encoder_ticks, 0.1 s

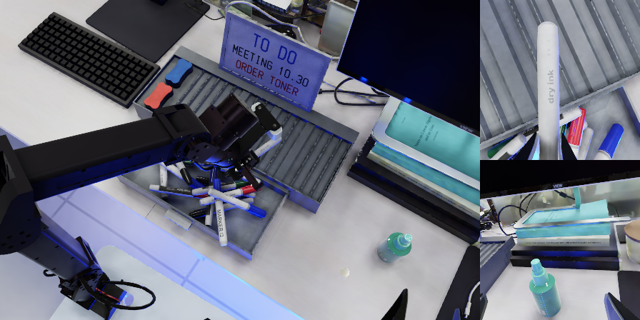R joints 12 1 1 -2 1 10, 241 -256 165, 98 19 -8, 18 -97 -17, 88. L joints -27 87 66 -37 -2 1, 348 137 121, 42 -22 -88, -45 -89 1, 14. Camera 25 -26 867, 38 21 -90, 48 -88 0
2182,2055,2061,2026,2065,2159,88,1744,3042,2802,1624,2027,2059,14

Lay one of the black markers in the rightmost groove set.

2182,2055,2061,2026,2065,2159,88,1685,3137,2913,1584,1966,1952,0
